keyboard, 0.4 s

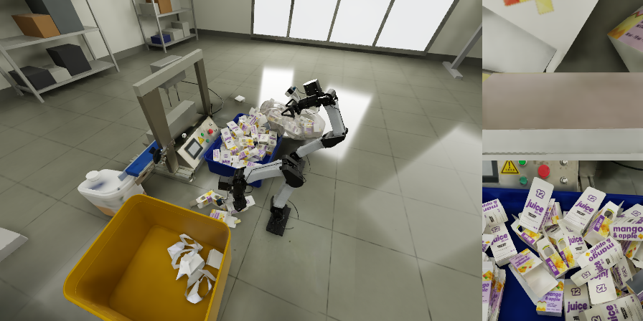R 262 577 1018, -76 53 37, 39 -7 92, 95. L -21 930 590, -6 100 2, -32 -3 95, 67. Camera 1017, 0 70 71, 100 0 0

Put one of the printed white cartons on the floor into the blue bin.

L> r72 w24 i1 e14 j7 x2
